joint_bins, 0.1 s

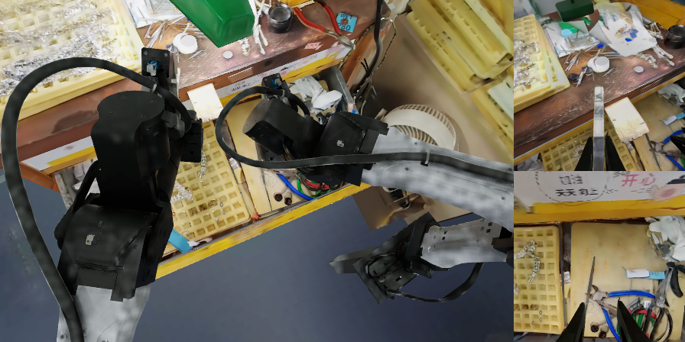R joints 32 89 74 -47 24 38, 353 -170 172, 58 -11 -81, -20 -98 -1, 29. L joints -40 106 111 -37 -7 2, 422 -24 322, 73 -45 -52, -57 -81 -9, 10. Camera 158 6 756, 25 -17 -95, -54 -84 1

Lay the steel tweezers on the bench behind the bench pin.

130 133 122 137 130 135 81 132 138 144 121 133 132 0
